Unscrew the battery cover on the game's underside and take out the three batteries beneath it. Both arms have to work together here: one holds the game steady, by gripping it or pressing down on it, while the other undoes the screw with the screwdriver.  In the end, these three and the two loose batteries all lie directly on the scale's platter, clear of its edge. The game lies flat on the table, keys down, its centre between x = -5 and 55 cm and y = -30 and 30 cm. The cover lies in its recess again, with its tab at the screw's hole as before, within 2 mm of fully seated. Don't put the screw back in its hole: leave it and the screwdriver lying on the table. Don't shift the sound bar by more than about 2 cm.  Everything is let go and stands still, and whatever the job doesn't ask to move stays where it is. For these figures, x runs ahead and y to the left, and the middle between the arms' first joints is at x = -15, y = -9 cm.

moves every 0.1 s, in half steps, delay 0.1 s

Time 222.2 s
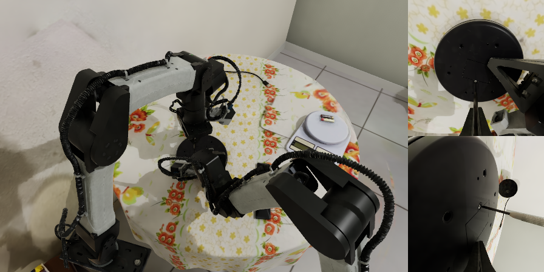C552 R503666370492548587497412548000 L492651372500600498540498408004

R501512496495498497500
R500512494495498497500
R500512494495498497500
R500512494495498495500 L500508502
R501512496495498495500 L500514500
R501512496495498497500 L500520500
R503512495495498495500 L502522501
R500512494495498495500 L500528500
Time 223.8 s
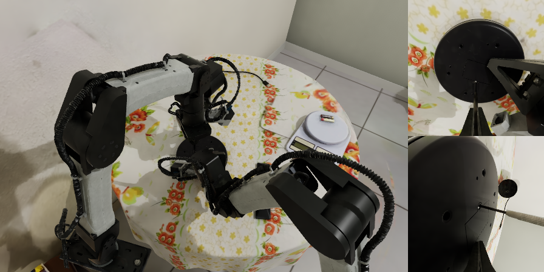C552 R503666370491548587497412548000 L492651371501600500539500408004

R503512495495498495500 L503566503
R503512495495498495500 L503570503
R503512495495498495500 L503570503495500503496
R500512494495498495500 L503572503495500503496
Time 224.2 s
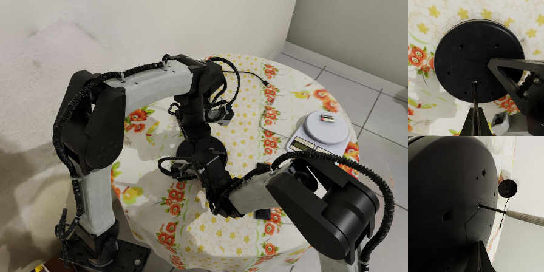C552 R503666370491548588497412548000 L492652371501600501539500408005

R500512494495498495500 L503574503495500503496
R500512494495498495500 L503576503495500503496
R503512495495498495500 L505578503495500503496
R503512495495498495500 L505580503493500506496
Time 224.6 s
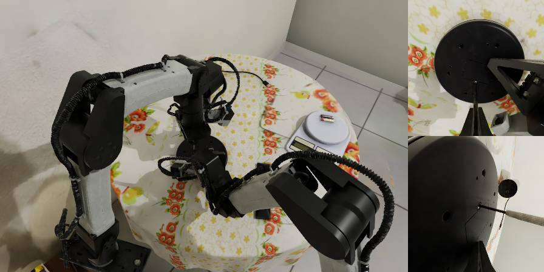C552 R503666370491548588497412548000 L492652371502600501539500408005

R503512495495498495500 L505580505493500506496
R500512494495498495500 L503582505493500506496
R500512494495498495500 L503580505495500503496
R500512494495498495500 L505582505495500503496
R503512495495498495500 L505584505495500503496
R503512495495498495500 L505584505493500504496
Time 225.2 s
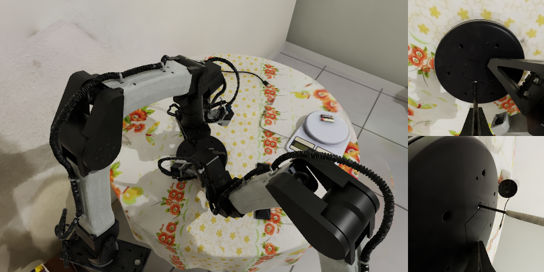C552 R503666370491548588497412548000 L492652371502600502539501408005

R503512495495498495500 L505582505495500503496
R500512494495498495500 L503584505495500503496
R500512494495498495500 L505584505493488504496
R500512494495498495500 L505586505493478504496
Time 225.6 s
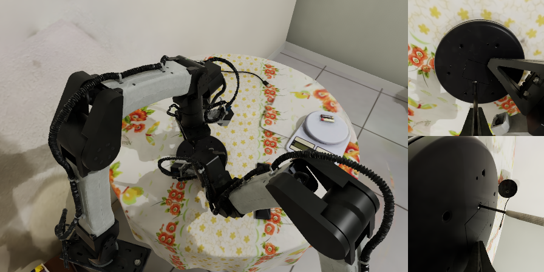C552 R503666370491548588497412548000 L491652371502600502540501408004

R503512495495498495500 L505586505493468504496
R503512495495498495500 L505588505493462504496
R503512495495498495500 L505588505493470504496
R500512494495498495500 L505588505493480504496
